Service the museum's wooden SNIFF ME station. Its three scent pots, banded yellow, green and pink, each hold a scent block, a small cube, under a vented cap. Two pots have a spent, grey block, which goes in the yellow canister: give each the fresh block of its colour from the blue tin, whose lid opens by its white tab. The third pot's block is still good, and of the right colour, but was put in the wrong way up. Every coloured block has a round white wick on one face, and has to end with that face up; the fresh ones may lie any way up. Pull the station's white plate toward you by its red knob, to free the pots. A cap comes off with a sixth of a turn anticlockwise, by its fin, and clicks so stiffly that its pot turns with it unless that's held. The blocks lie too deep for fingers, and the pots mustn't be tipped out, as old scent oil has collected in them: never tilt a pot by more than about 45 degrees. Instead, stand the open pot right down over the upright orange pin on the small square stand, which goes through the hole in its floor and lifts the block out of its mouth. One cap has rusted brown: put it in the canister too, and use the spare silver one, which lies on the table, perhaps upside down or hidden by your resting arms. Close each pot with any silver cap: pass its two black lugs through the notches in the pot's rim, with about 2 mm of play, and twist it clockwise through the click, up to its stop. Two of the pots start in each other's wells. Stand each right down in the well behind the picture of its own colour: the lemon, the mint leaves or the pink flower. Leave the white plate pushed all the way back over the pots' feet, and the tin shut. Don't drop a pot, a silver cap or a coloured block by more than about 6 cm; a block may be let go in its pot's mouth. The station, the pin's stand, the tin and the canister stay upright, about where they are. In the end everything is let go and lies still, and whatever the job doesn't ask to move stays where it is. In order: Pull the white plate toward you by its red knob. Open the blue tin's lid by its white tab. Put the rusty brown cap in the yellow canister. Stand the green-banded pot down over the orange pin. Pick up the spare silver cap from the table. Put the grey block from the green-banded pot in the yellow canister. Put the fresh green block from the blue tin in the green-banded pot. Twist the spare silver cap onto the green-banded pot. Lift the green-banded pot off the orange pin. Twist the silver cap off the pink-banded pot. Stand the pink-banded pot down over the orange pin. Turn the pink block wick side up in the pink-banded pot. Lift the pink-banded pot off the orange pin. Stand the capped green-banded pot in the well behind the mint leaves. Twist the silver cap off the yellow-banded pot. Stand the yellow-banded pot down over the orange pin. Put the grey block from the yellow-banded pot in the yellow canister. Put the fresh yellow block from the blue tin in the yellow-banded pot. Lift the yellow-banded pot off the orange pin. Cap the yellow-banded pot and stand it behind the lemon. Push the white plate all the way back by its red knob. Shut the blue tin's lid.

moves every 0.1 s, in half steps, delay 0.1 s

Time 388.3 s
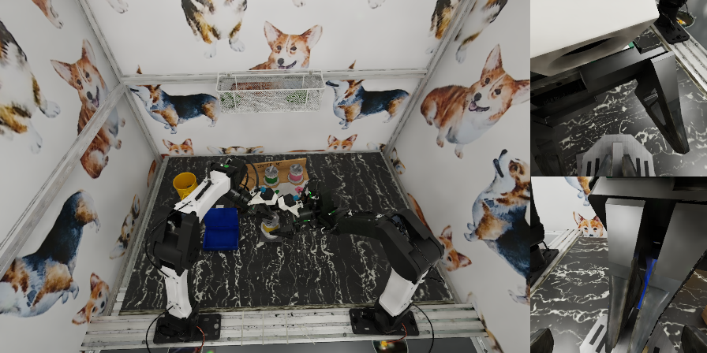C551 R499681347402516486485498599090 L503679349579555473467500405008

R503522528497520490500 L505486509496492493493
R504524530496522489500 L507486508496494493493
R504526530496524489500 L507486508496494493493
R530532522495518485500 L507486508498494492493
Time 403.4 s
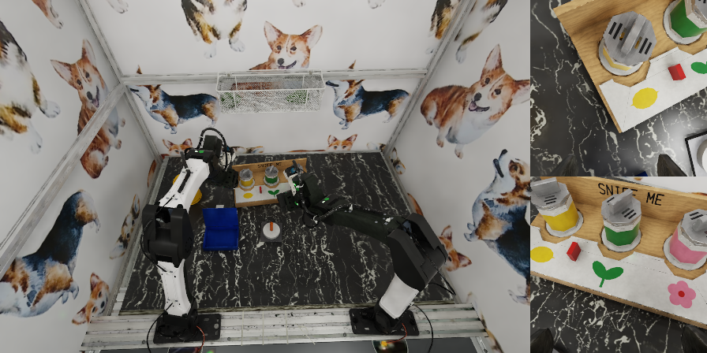C551 R516690384468563571591500542081 L461685390522592532595487472059

R415526568490544495474 L444524398435452532500
R425524560492542494495 L454544412444462527500
R438524550495536497500 L466550429456474521500
R443524546496530499500 L475546449470482516500
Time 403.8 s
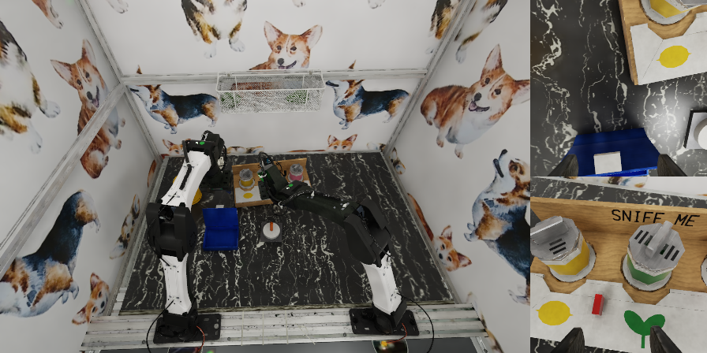C551 R497693398480565573597501525047 L456686379507599511600493497059

R463532529497522499500 L484546463479490513500
R478538518497518499500 L487554466483494512500
R497546503497512497500 L489556466484498509500
R498546501499510496500 L489552468486498509500
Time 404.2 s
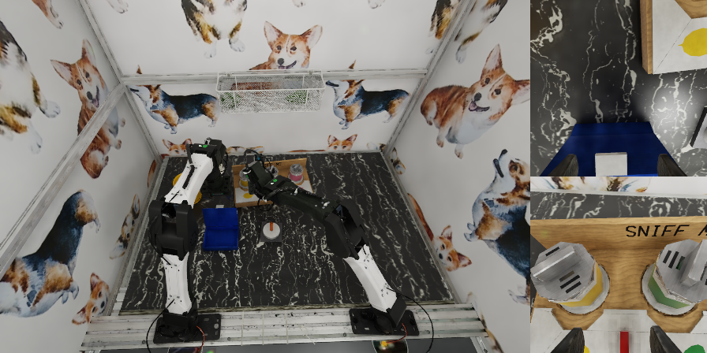C551 R490697404486565575599503516047 L455692376504600503600496503059

R501546497501506497500 L490532476490500508500
R501548497 L489516480494500508500
R504556492499504496500 L491506484496500508500
R508556491499504496500 L489506480494500508500
